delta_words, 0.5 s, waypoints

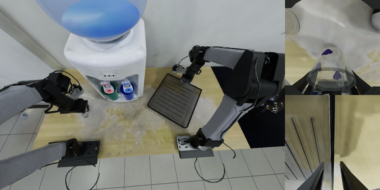R 320 535 366, 0 100 1, 53 0 85, 40. L -337 507 135, 0 100 -2, 100 0 5, 71. Camera 563, 3 91 42, 100 -3 0

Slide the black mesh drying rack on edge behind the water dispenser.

R right 1 down 12 tipnear 1 open 1 L down 7 away 2 tipaway 0 close 25
